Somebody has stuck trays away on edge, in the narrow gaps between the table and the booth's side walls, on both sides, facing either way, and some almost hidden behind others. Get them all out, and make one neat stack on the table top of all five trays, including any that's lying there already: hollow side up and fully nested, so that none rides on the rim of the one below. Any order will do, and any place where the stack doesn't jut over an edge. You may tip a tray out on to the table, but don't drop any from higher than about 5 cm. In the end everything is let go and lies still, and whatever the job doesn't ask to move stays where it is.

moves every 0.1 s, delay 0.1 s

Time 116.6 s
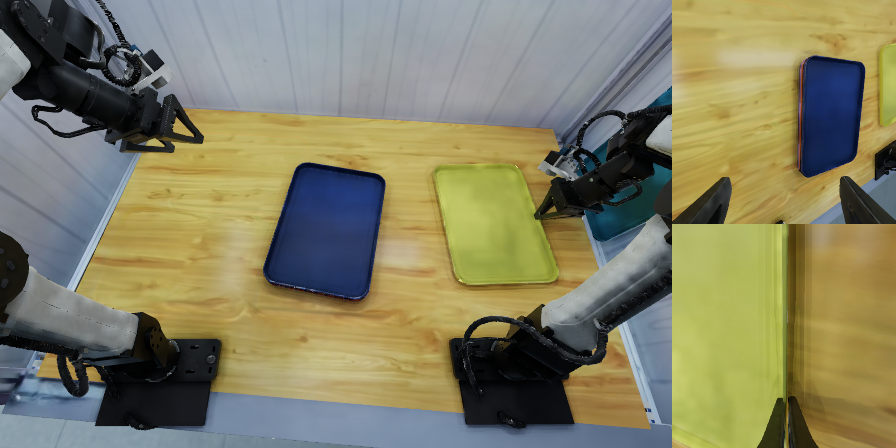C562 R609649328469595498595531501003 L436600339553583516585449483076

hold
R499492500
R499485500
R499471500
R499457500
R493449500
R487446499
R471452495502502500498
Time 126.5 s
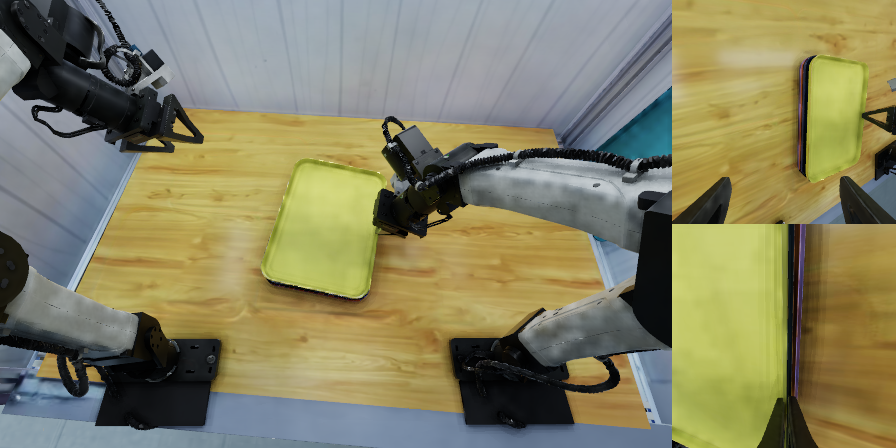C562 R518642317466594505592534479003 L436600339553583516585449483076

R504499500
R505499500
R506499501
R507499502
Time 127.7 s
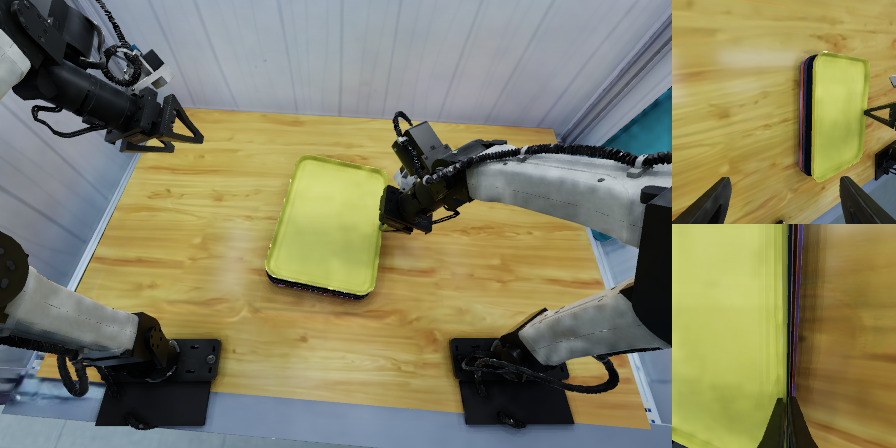C562 R520642319463593504591537481003 L436600339553583516585449483076

R507502502499501496498
R507502501499501496498
R507501501499501496498
R507501501499501496498
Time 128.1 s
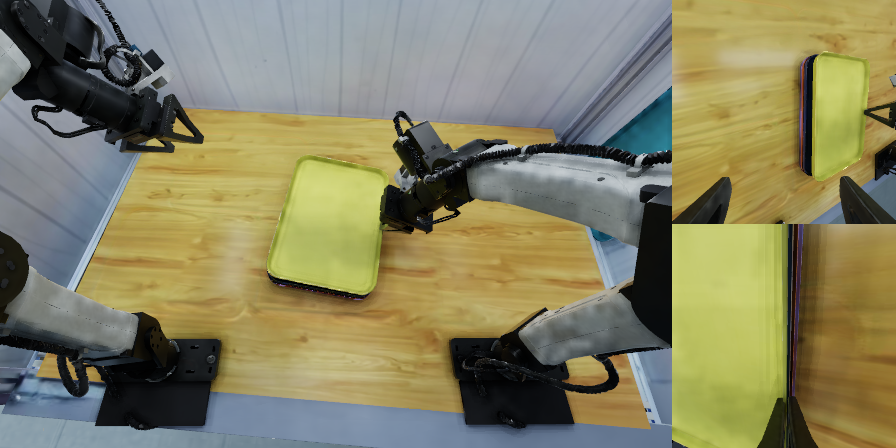C562 R520642319463593504591537481003 L436600339553583516585449483076

R506501501499501496498
R505500501499501497498
R504500501499502497498
R504500501
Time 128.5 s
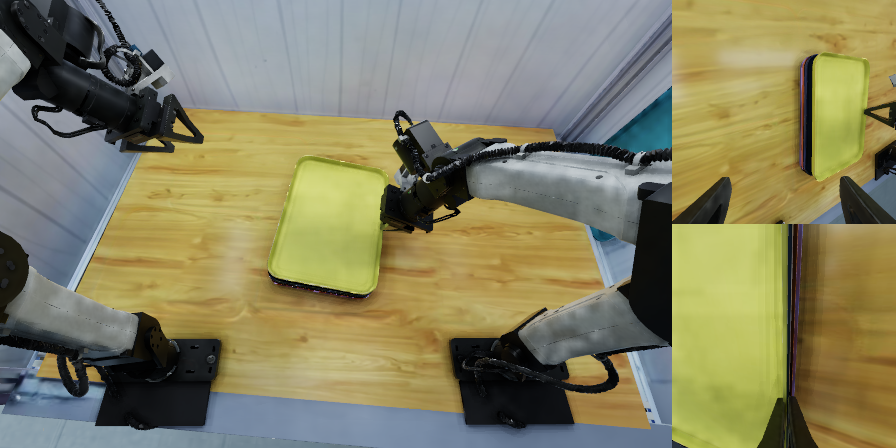C562 R521642320463593504591537482003 L436600339553583516585449483076

R503500501
R503500501
hold
hold
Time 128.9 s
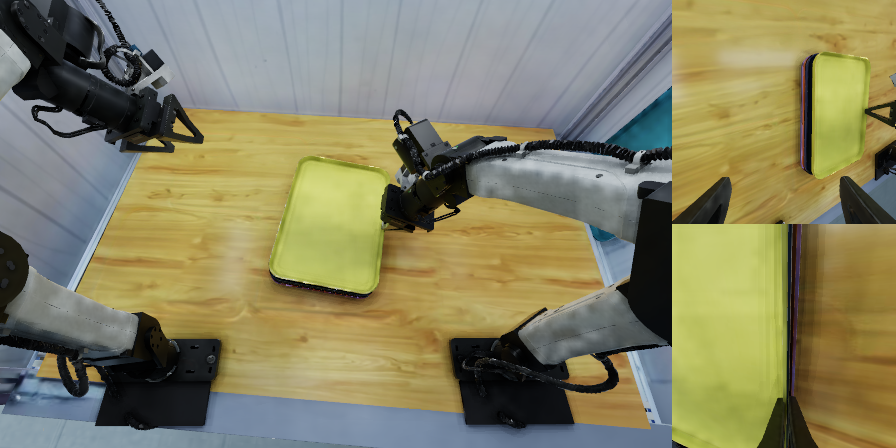C562 R521642320465594504592535481003 L436600339553583516585449483076

hold
hold
hold
hold
R499500500500500501514
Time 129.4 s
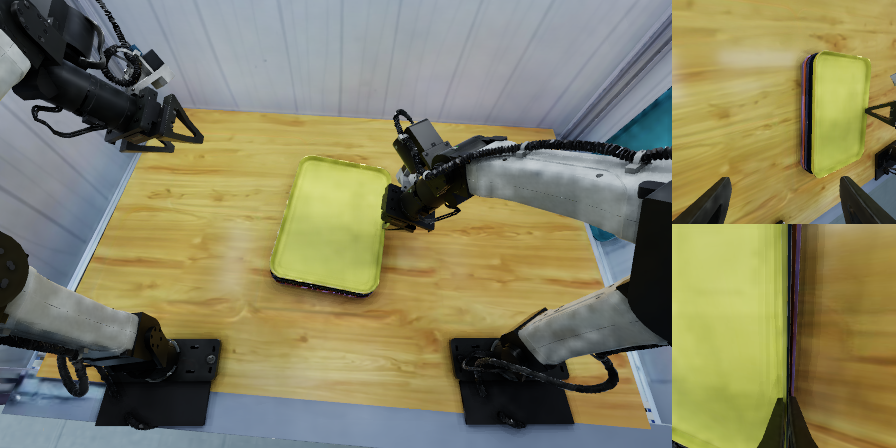C562 R522642320466594504592534481003 L436600339553583516585449483076

R499500500500500501507
hold
R497500498
R497500497
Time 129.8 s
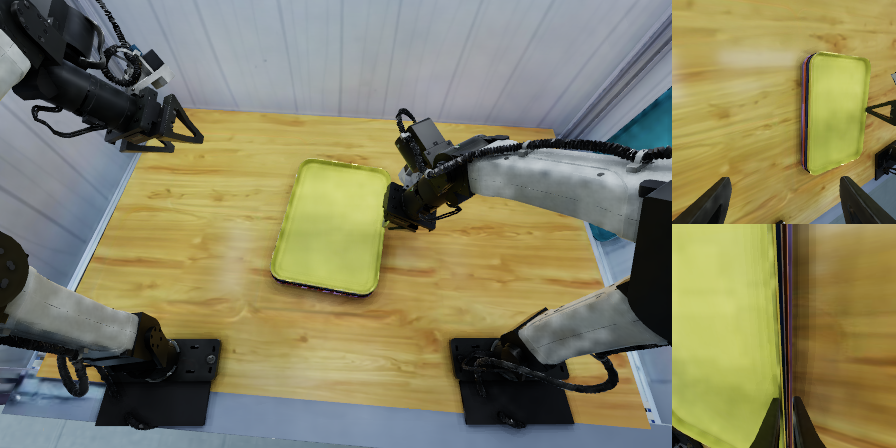C562 R522642321466594504591534478010 L436600339553583516585449483076

R497500497
R497501497
R498501498500498500516
R499501498500498500516
R499501497500499500509
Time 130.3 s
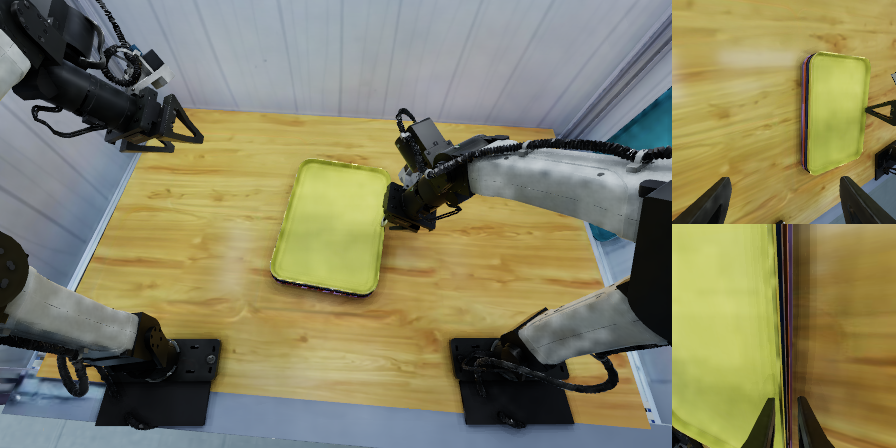C562 R522642321466594504591534478024 L436600339553583516585449483076

R499501498
R500501498
R500501498
R500501498500499500510
R500501498500499500510
R500501498500499500505
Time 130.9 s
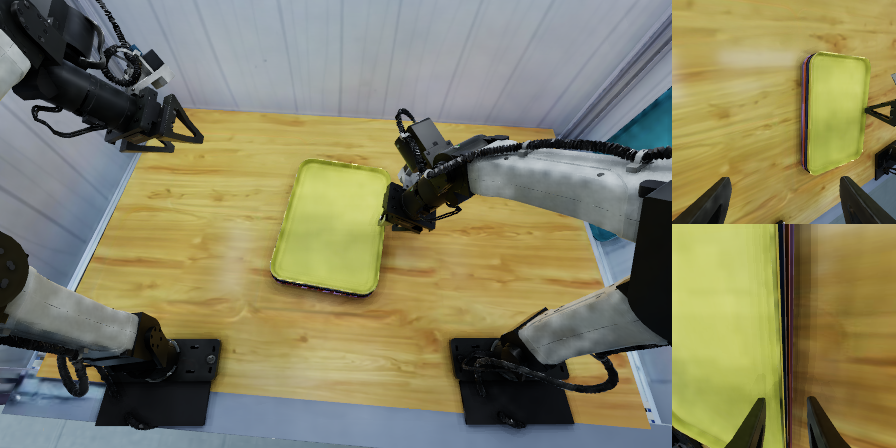C562 R522642321466594504591534479032 L436600339553583516585449483076

hold
hold
hold
R501496500
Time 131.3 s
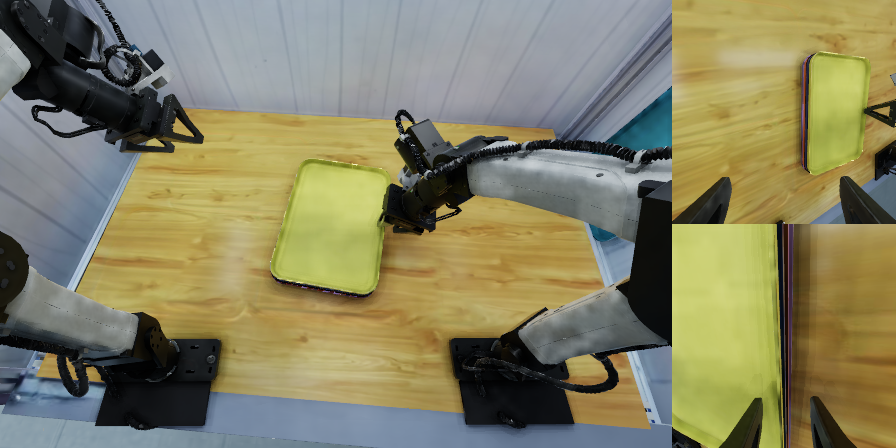C562 R522642320466594504592534480034 L436600339553583516585449483076

R502493500
R504486500
R507479500
R514474501502503498500
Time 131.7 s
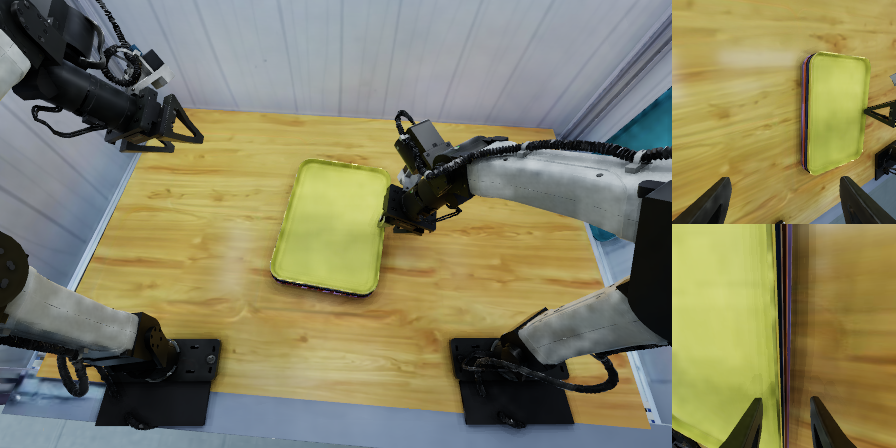C562 R523642319467594502592533480034 L436600339553583516585449483076

R519470503505506497500
R530471506508510493500
R540475507511514489500
R549482505511518485500
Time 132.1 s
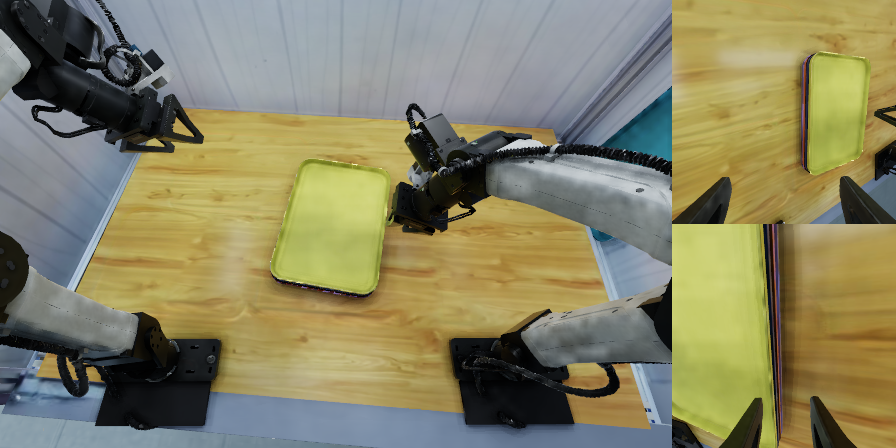C562 R528635319470595510593531479034 L436600339553583516585449483076

R555489501511520482500
R546495500507517485500
R546494501507518485500
R549493502509519485500
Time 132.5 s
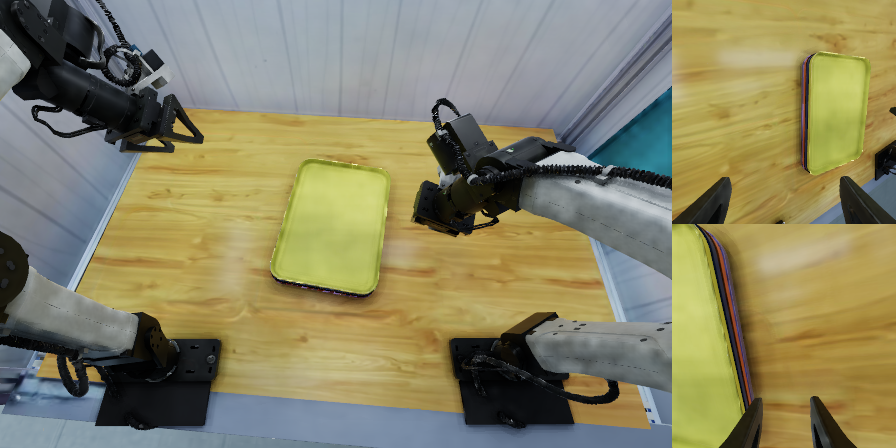C562 R540633318486597521593520469034 L436600339553583516585449483076

R542493502508517487500
R546491501509517486500
R549491501510519485500
R543492501509516487500
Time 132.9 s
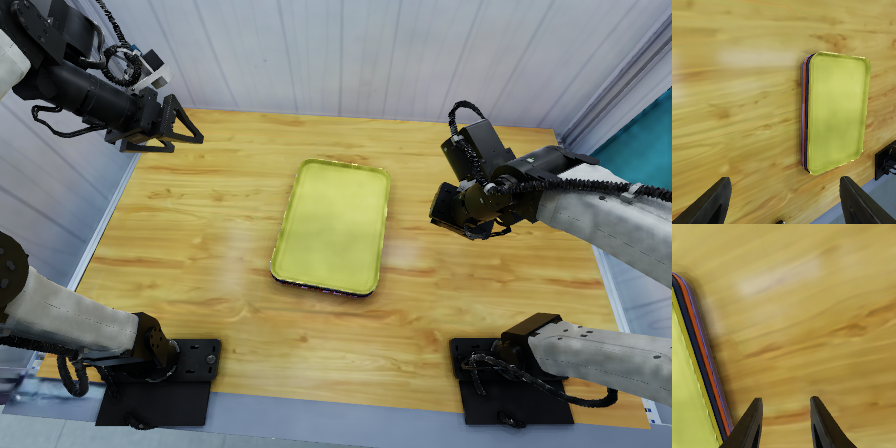C562 R550632318500596529590512459034 L436600339553583516585449483076

R545490501510517486500
R549489501511519485500
R542491501509517487500
R545490501510518486500
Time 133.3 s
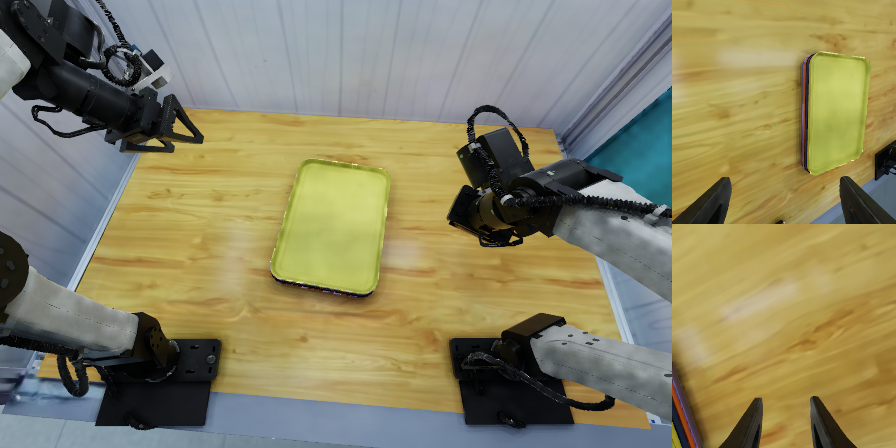C562 R561632317516592536586505449034 L436600339553583516585449483076

R549489501511518484500
R543490500510516487500
R545487501512517486496
R547485503514518484500
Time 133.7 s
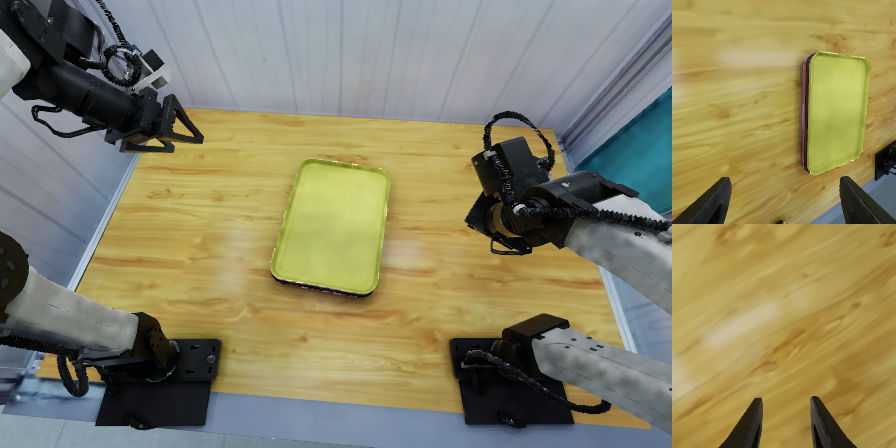C562 R570631317529588538580499441033 L436600339553583516585449483076

R541486503512516487500
R543484504514517486500
R547482506516518485500
R540484505514515486500
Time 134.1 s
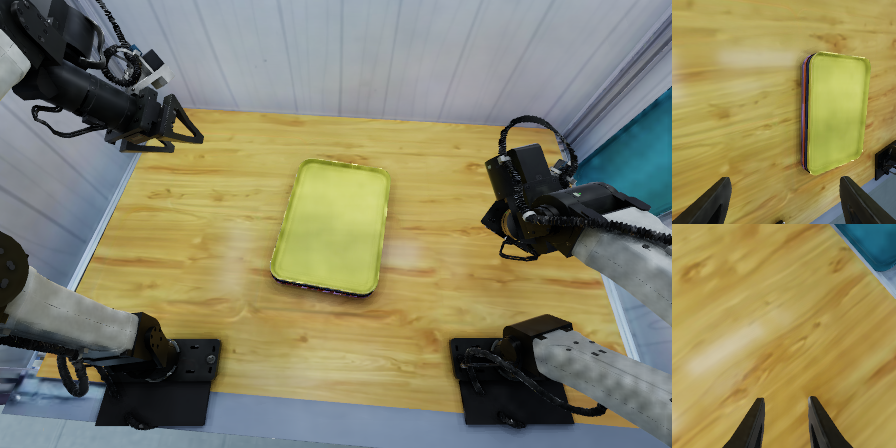C562 R583631316546580539570494429031 L436600339553583516585449483076

R542482504515515485500
R545480505516516483500
R540482504514514486500
R542480504515515484500
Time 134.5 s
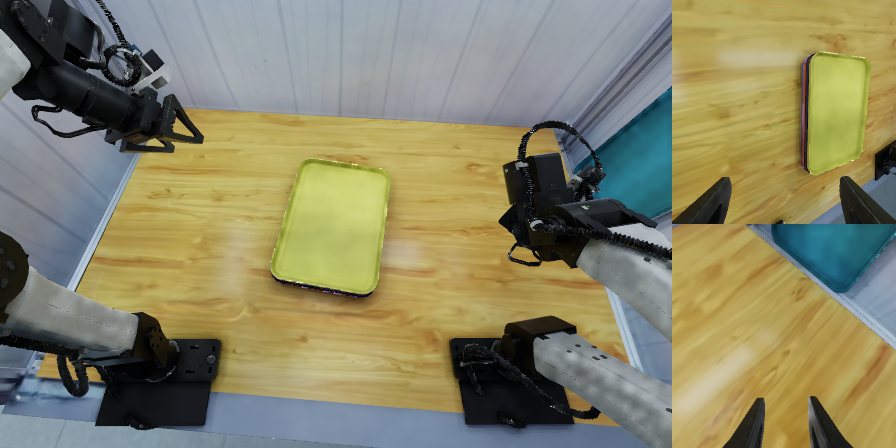C562 R594630315560570538560492420031 L436600339553583516585449483076

R545478505516515483500
R539480504514514485500
R541477504515514483500
R544475505517515482500
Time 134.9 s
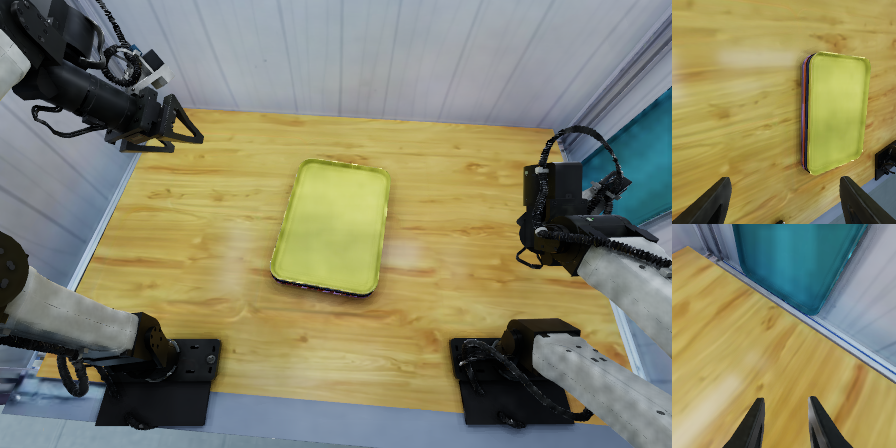C562 R604629316572560536550492414031 L436600339553583516585449483076

R539478503514514484500
R541476503515515483500
R544474504516516482500
R539478501514514485500
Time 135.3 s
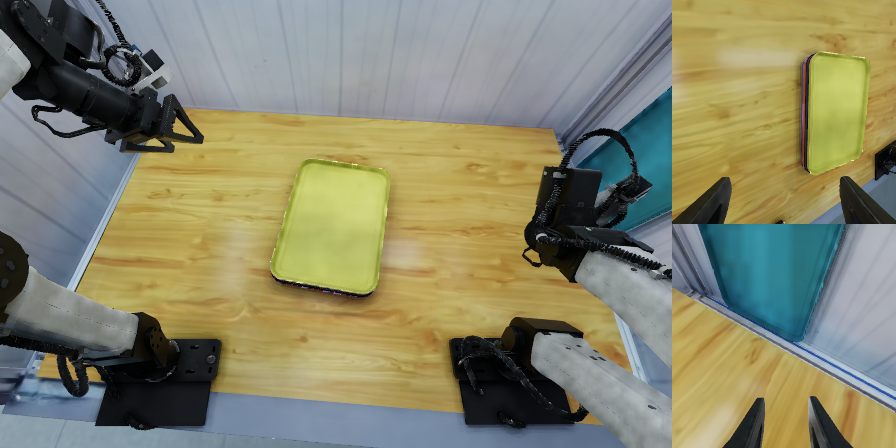C562 R615628316583547531538493408031 L436600339553583516585449483076

R540478503514513484495
R540477506515511484495
R536480504514511486500
R532481505513508488500
